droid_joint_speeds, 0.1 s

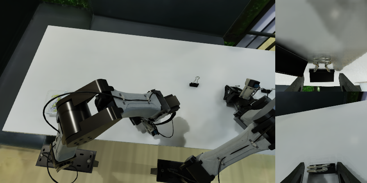R joints -45 127 52 44 -45 -13, 413 -477 19, 93 7 -36, 1 -99 -16, 57. L joints -59 115 71 -53 -26 74, 229 -8 18, 32 32 -89, -71 71 0, 62. Camera -14 7 712, 44 -2 -90, 12 -99 8

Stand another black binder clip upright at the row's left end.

[-0.02, -0.11, -0.04, -0.07, -0.02, -0.01, 0.37, 0.00, -0.01, -0.03, 0.04, -0.01, 0.00, 0.33]
